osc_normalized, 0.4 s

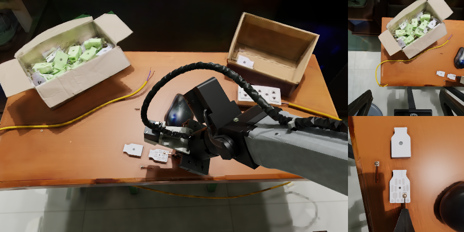R 230 -16 18, 11 48 -87, 97 -23 0, 0. L 274 277 302, 45 0 -89, 2 -100 1, 93. Camera 54 5 553, 45 -3 -89, -3 -100 2

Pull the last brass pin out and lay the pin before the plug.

[-0.081, 0.008, 0.164, 0.000, 0.000, -0.001, 1.00, 0.000, 0.000, 0.000, 0.000, 0.000, 0.000, -1.00]
